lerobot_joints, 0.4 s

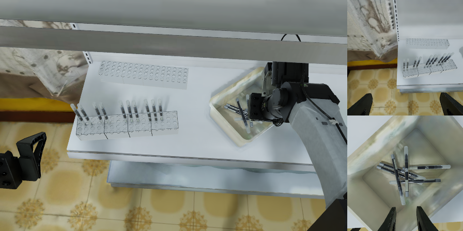R joints 0 110 89 -46 0 1, 456 -236 115, 39 -1 -92, -4 -100 -1, 30. L joints 19 50 65 -49 16 11, 267 271 310, 84 -1 -54, -2 -100 0, 92. Camera 120 -18 711, 46 3 -89, 6 -100 0
{"right_j1.pos": -0.4, "right_j2.pos": 110.1, "right_j3.pos": 89.3, "right_j4.pos": -46.1, "right_j5.pos": 0.4, "right_j6.pos": 1.5, "right_grip.pos": 33, "left_j1.pos": 18.8, "left_j2.pos": 50.2, "left_j3.pos": 64.8, "left_j4.pos": -49.1, "left_j5.pos": 16.4, "left_j6.pos": 11.1, "left_grip.pos": 100}

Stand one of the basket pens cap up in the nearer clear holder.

{"right_j1.pos": 0.1, "right_j2.pos": 110.6, "right_j3.pos": 90.6, "right_j4.pos": -45.8, "right_j5.pos": 1.4, "right_j6.pos": 2.9, "right_grip.pos": 33, "left_j1.pos": 18.8, "left_j2.pos": 50.2, "left_j3.pos": 64.8, "left_j4.pos": -49.1, "left_j5.pos": 16.4, "left_j6.pos": 11.1, "left_grip.pos": 100}
